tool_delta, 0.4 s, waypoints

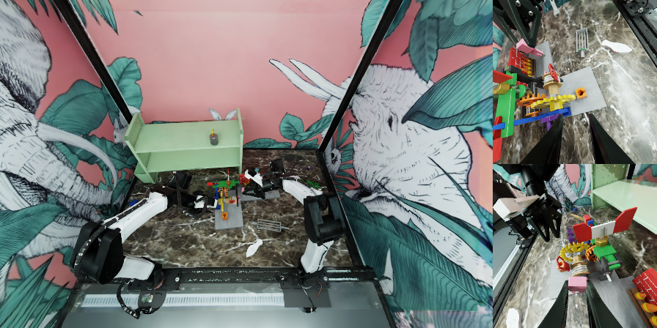R 11 741 442, -92 40 -4, 6 24 97, 21. L -142 763 366, 71 70 8, -13 25 -96, 35. Camera 891, 2 77 63, 100 -2 0

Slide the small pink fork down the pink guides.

R501499520509514471479 L500500500500500500501
